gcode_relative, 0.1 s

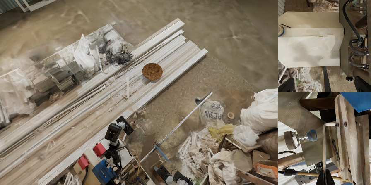R 264 -34 98, 20 91 -35, -19 -32 -93, 4. L 268 350 366, 46 -2 -89, 0 -100 3, 94. Camera 77 8 1524, -27 -32 -91, -76 65 0

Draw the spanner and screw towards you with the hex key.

T1 G91 G1 X-0.7 Y-0.3 Z-3.0 A0.3 B0.1 C0.4 S0.0
T2 G91 G1 X0.0 Y0.0 Z0.0 A0.0 B0.0 C0.0 S94.6
